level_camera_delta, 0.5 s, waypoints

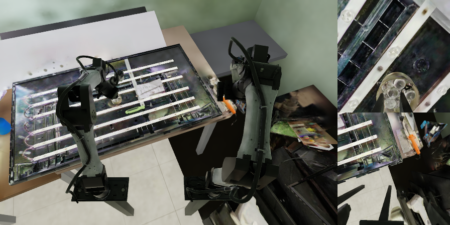R 246 584 448, 0 90 43, 100 -1 3, 92. L -264 842 631, 17 95 27, 84 0 -54, 18. Camera 881, 2 85 53, 100 -2 0

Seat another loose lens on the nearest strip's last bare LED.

R500500500500500500500 L500506499499502500499
